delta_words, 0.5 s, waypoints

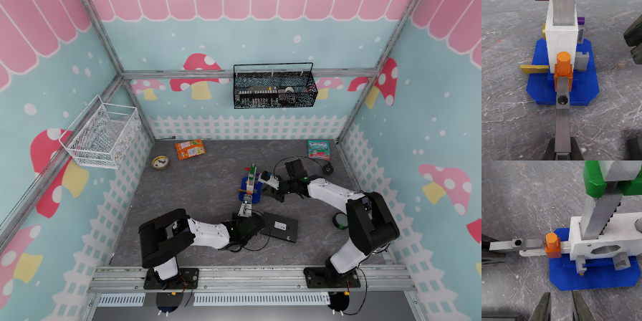R 107 777 447, -74 65 17, 23 0 97, 19. L 28 817 381, 16 51 85, 98 0 -18, 10. Camera 876, 0 78 63, 100 0 0

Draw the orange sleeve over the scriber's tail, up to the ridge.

R up 1 away 1 tipaway 0 open 1 L down 6 tipaway 0 close 10
